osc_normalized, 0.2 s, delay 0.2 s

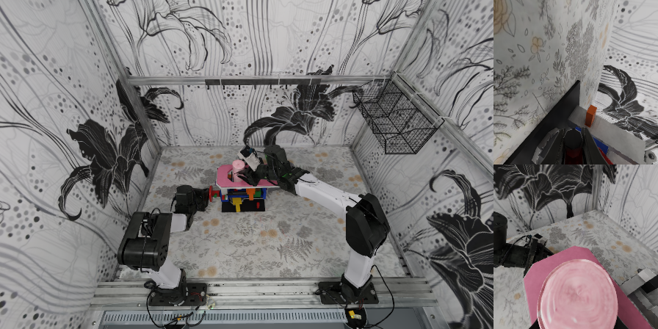R 388 83 238, 39 82 -41, 89 -45 -7, 40. L 394 241 74, 81 -32 -50, 53 0 85, 14. Camera -129 58 895, 64 0 -77, -1 -100 -1

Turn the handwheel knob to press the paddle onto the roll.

[0.000, 0.000, -0.002, 0.000, 0.000, 0.000, 1.00, -0.024, -0.003, 0.047, 0.001, -0.001, -0.004, 1.00]
